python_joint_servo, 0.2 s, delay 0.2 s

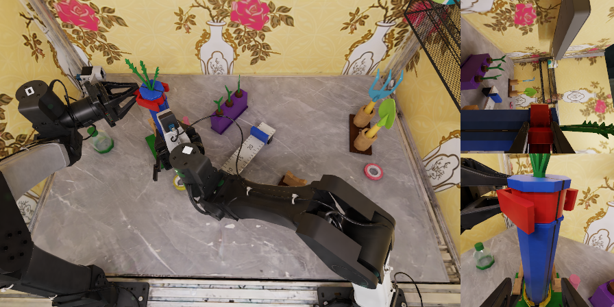R joints 59 120 75 36 28 4, 369 161 203, 85 51 -12, 51 -86 1, 49. L joints 12 97 55 43 70 -85, 430 236 272, 54 -84 0, -8 -6 99, 22. Camera 10 -9 726, 49 3 -87, 2 -100 -2
right.servo_j([1.030, 2.086, 1.317, 0.626, 0.495, 0.064])
right.gripper.move(0.049)
left.servo_j([0.206, 1.697, 0.952, 0.751, 1.219, -1.479])
left.gripper.move(0.022)

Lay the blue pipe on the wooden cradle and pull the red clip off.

right.servo_j([1.029, 2.074, 1.316, 0.651, 0.496, 0.062])
right.gripper.move(0.050)
left.gripper.move(0.018)
